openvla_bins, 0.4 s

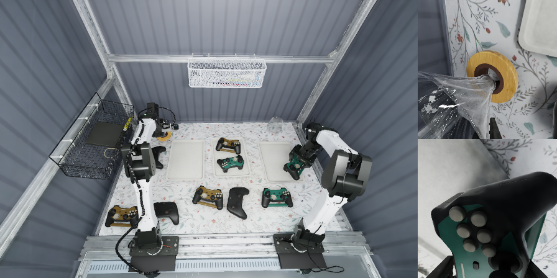R 465 124 902, -5 61 79, 73 56 -38, 64. L -288 -48 1020, -6 16 99, 8 98 -15, 6. Camera 867, 0 -64 -77

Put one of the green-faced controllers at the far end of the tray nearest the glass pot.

112 95 155 130 162 175 63 127 128 128 129 129 129 0
